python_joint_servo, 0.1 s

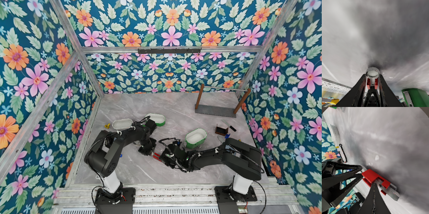R joints 64 103 43 16 2 91, 191 74 27, 33 62 -71, -33 -63 -70, 0. L joints -30 99 55 -46 14 -91, 223 131 25, -12 -20 -97, 87 -49 0, 27. Camera -114 71 888, 63 0 -78, -2 -100 -1
right.servo_j([1.113, 1.799, 0.745, 0.284, 0.032, 1.584])
right.gripper.move(0.000)
left.servo_j([-0.516, 1.726, 0.965, -0.800, 0.238, -1.592])
left.gripper.move(0.027)

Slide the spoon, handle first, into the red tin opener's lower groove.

right.servo_j([1.113, 1.799, 0.744, 0.289, 0.034, 1.584])
left.servo_j([-0.528, 1.735, 0.968, -0.793, 0.277, -1.593])
left.gripper.move(0.041)
